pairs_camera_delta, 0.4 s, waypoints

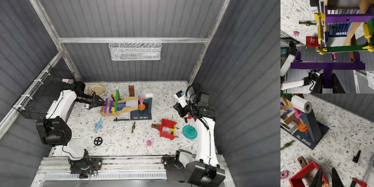R 232 84 751, -44 -8 89, 81 -46 36, 16. L -248 69 791, 82 28 50, -5 -83 56, 14. Camera 894, -1 -63 -78

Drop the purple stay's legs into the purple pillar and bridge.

R: position x=+0 y=+0 z=+0 rotation rx=-0.1 ry=+0.1 rz=+0.0 grip=-1 | L: position x=+5 y=-38 z=+32 rotation rx=+1.6 ry=+4.7 rz=-2.3 grip=-14
